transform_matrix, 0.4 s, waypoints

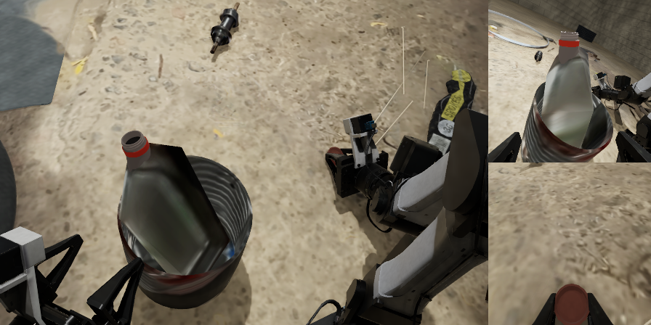R 293 -457 20, 84 -2 -55, -3 -100 0, 31. L 185 7 220, 60 -80 -11, -70 -58 41, 95. Camera 0 -9 717, 42 -32 -85, -41 -90 14
right matrix: 0.549 -0.028 0.835 0.293 -0.017 -1.000 -0.022 -0.457 0.836 -0.002 -0.549 0.020; gripper: 0.031
left matrix: 0.391 -0.701 0.596 0.185 0.168 -0.582 -0.795 0.007 0.905 0.411 -0.110 0.220; gripper: 0.095

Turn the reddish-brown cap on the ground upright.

right matrix: 0.796 -0.038 0.605 0.283 -0.045 -0.999 -0.003 -0.449 0.604 -0.025 -0.796 0.035; gripper: 0.025
